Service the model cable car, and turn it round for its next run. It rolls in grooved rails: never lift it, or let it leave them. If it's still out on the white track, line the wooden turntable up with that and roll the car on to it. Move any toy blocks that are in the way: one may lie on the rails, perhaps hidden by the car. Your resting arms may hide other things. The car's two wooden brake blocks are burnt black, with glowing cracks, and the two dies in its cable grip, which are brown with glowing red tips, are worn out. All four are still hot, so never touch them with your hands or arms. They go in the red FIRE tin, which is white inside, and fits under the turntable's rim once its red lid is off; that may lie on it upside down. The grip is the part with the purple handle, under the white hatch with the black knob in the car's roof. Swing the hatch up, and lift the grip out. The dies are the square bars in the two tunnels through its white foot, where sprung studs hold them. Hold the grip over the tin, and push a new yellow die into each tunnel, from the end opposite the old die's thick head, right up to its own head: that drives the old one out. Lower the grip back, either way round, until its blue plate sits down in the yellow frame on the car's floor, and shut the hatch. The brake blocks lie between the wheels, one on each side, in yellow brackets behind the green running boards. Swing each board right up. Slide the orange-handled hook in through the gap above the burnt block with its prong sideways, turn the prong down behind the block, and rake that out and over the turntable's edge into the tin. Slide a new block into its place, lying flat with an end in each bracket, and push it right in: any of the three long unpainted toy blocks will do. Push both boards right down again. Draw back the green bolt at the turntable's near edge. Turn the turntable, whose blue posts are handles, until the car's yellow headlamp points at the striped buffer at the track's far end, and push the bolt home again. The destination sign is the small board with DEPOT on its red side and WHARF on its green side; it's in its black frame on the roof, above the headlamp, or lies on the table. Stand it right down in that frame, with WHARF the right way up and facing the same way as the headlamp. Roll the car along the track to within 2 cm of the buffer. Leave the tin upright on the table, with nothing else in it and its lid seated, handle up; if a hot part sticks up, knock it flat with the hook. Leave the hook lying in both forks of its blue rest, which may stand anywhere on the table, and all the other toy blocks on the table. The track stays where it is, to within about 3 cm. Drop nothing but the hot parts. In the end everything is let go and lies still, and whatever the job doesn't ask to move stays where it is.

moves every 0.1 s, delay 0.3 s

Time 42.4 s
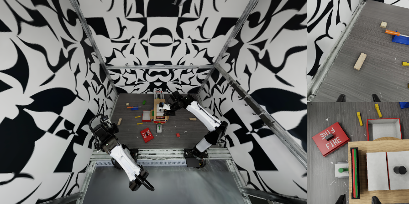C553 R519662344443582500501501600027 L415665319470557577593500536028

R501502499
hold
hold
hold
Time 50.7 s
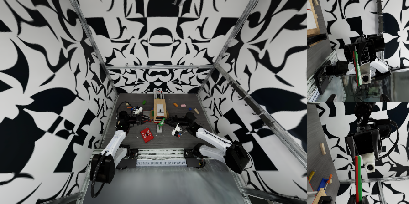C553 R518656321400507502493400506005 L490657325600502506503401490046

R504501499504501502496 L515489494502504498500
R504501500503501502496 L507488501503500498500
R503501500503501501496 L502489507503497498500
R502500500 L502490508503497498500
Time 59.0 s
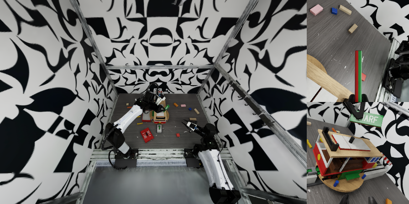C553 R561665330425516564550451572020 L521656348581557510542454422006

R533506506467521509500 L468514476517537533496
R529503506476516508500 L481515483513532526496
R525500506483513506500 L491516490510527521496
R513499502490507504500 L493521489503518515495
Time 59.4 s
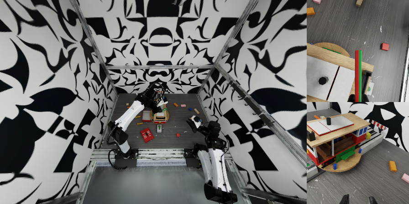C553 R572667332441535573572483567020 L514657345561579507525489404006

R503496499496501502500 L492523487498511511495
R498494498 L491517487496506507496
R498493499 L493511487496503505496
R498492499 L495503489497502503496
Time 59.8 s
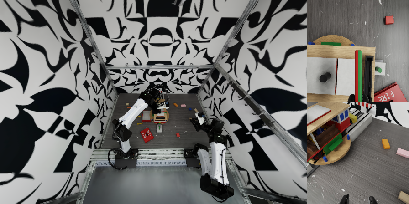C553 R581669334450546574582499557020 L512662344548588504501503400006

R498492499 L496501490497501503496
R498492500 L496500490498501502496
R498495500 L496500490497501502496
R498498500 L497499491497501502496
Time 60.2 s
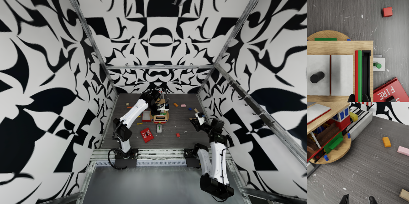C553 R581669334450547573583500556020 L511665343545589501498502400006

L497498492
L498497495
L499496498
L500496500
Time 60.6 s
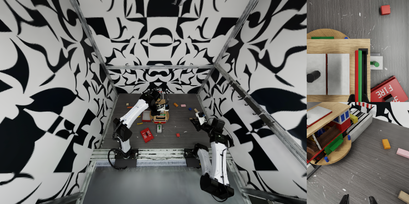C553 R580668334450546573582499557020 L510666342543590499498500400006

L501496501
L501495501
L501496501
L501497501
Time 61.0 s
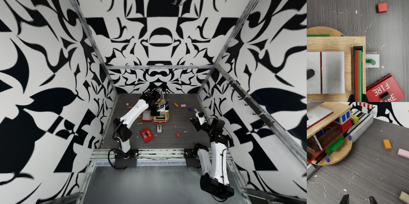C553 R580667333449546573582500557020 L509666340542591498497499400006

L501498501
hold
hold
hold
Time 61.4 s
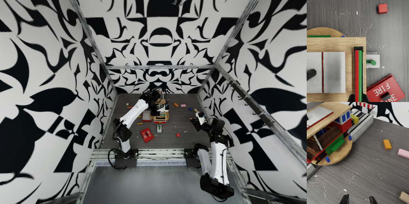C553 R580667333449546573582500557020 L509665341543590498497499400006

hold
L501506500501499500495
L501512500
L500514499
L500514499
L500510501
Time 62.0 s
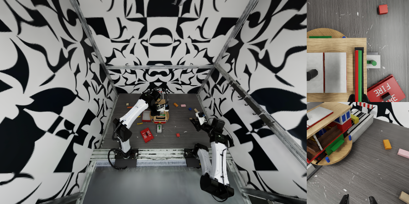C553 R580667333449546573582500557020 L510665341543590499497500400006

L500508502
L500506502
L500506501
L499506500
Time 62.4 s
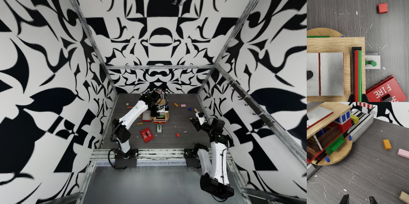C553 R580667333449546573582500557020 L510667340544590499497501400006

L499507500
L499506500
L500503501
hold
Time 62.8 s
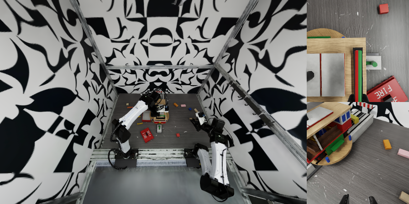C553 R580667333449546573582500557020 L510668340544590500497501400006

hold
hold
hold
L501503501
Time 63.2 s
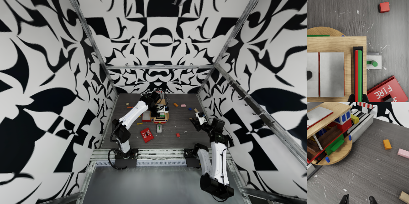C553 R580667333449546573582500557020 L509669340543590500498501400006

L501505502
L501507502500500500495
L501509501
L501511501
L501510501
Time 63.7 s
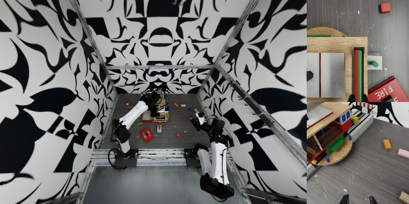C553 R580667333449546573582500557020 L510669341543590500498501400006

L500510501
L500509500
L500511499
L499513499
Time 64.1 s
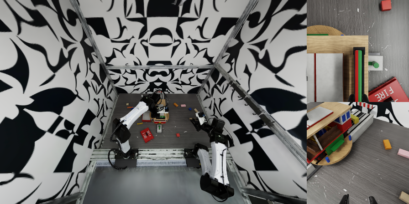C553 R580667333449546573582500557020 L510672341543590500498501400006

L499512499
L500509500
L500505500
L500504500
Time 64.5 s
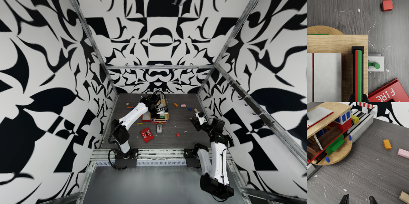C553 R580667333449546573582500557020 L509674340544590501498502400006

L500504500
L500504500
L500504500
L500504500
L500503500
L500502500
L500502500
L500502500
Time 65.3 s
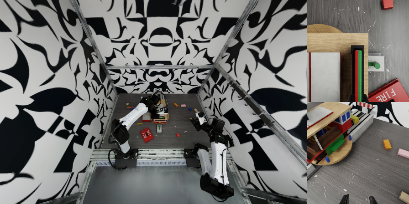C553 R580667333449546573582500557020 L509675340543590501498502400006

L500502500
L500502500
L501502499
L501502499
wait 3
L500500500499500500534
L500500500499500500534
L500500500499500500523
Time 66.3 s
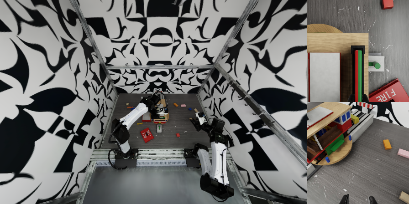C553 R580667333449546573582500557020 L509676340543590501498501400006

hold
L500498499
L500498499
L500498499
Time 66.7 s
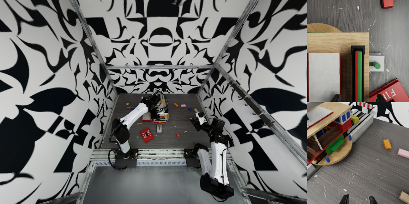C553 R580667333449546573582500557020 L510676340543590500498501400038

L500498499
L500498500
L500498500
L500498501
L501498501
L501498501
L501498501
L500498501
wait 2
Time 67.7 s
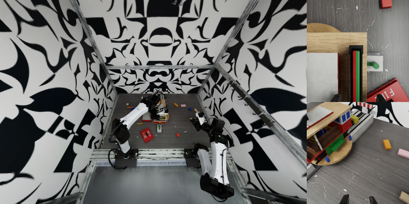C553 R580667334449546573582500557020 L509676340543590499498500400038

hold
L496491498499499501500
L491483497498499502500
L494477502499496501500
L497479507500493500500
L500480514502483497500
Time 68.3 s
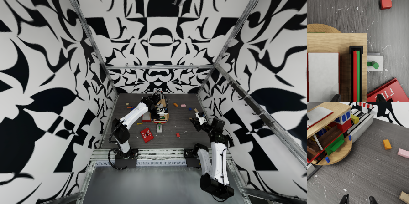C553 R580667334449546573582500557020 L509674340543590499498500400038

L502479520504474494500
L499479521507463490492
L496475520511455487492
L491475516513451484495
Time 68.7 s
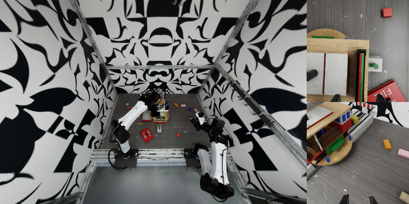C553 R580667334449546573582500557020 L510666341545589504505501400038

L493476517514449483500
L494482521514447482500
L494486524513446481500
L499489522513451481500
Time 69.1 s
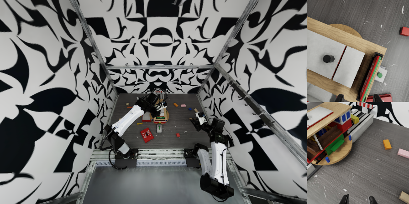C553 R580667334449546573582500557020 L508662342547584526542505409031

L503487519514457480500
L505494522513467484500
L505502527511474487500
L498509529508481492500
